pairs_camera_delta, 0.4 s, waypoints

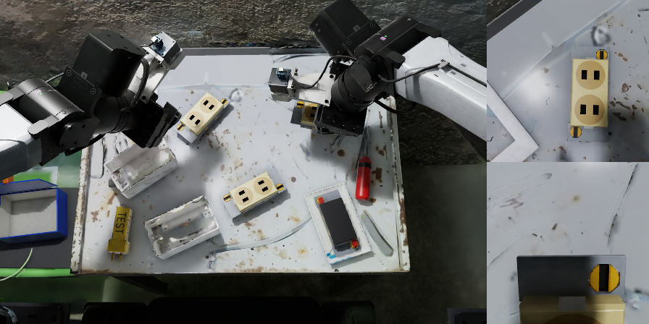R 132 -71 841, -21 27 94, 23 -92 31, 39. L -126 -85 798, 37 -14 92, 77 60 -22, 58. Camera 1504, -3 -31 -95

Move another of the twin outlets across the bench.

R: position x=-60 y=+116 z=-44 rotation rx=+0.1 ry=-6.1 rz=-15.8 grip=-11 | L: position x=-5 y=+12 z=+8 rotation rx=-1.9 ry=-0.8 rz=+0.7 grip=+1
